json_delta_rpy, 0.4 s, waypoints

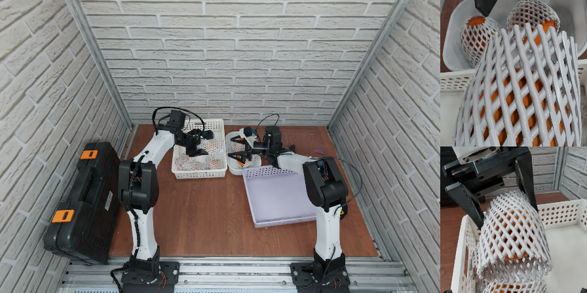R 459 6 166, 15 98 -15, 99 -16 -3, 84. L 471 125 156, 27 -68 -68, -95 -8 -30, 66. Camera -130 58 897, 63 0 -78, 1 -100 0

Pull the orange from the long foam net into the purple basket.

{"right": {"position": {"x": 10.6, "y": 72.5, "z": -11.5}, "rotation": {"roll": 0.3, "pitch": 0.1, "yaw": 5.0}, "grip": 0.89}, "left": {"position": {"x": -0.2, "y": -0.3, "z": 0.3}, "rotation": {"roll": -0.1, "pitch": 0.0, "yaw": -0.1}, "grip": 0.60}}
